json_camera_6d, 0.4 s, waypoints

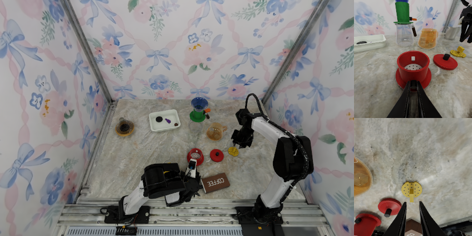R 345 157 918, -1 62 78, 86 40 -31, 25. L 90 256 882, 29 -59 75, 96 21 -20, 13. Camera 879, 1 -63 -78
{"right": {"position": [0.345, 0.157, 0.918], "rotation": [0.505, -0.671, 0.542, 0.863, 0.403, -0.306], "gripper": 0.025}, "left": {"position": [0.090, 0.256, 0.882], "rotation": [0.041, -0.780, -0.625, 0.956, 0.212, -0.203], "gripper": 0.013}}

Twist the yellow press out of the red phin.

{"right": {"position": [0.345, 0.157, 0.918], "rotation": [0.505, -0.671, 0.542, 0.863, 0.402, -0.305], "gripper": 0.026}, "left": {"position": [0.080, 0.261, 0.886], "rotation": [0.065, -0.779, -0.624, 0.965, 0.209, -0.160], "gripper": 0.000}}
